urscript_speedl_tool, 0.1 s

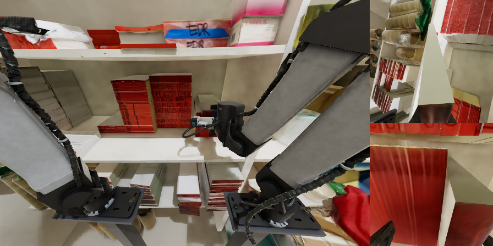R 140 219 452, 4 12 99, -3 -99 12, 93. L -478 171 87, -44 53 72, -23 -84 48, 18. Camera 763, 0 49 87, 100 0 0

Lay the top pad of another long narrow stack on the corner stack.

speedl(in_tool([-0.005, -0.016, -0.062, 0.16, -0.02, -0.05]), a=5) # right
rq_move(1) # right
speedl(in_tool([-0.098, 0.202, 0.020, 0.14, 0.02, 0.20]), a=5) # left
rq_move(255) # left
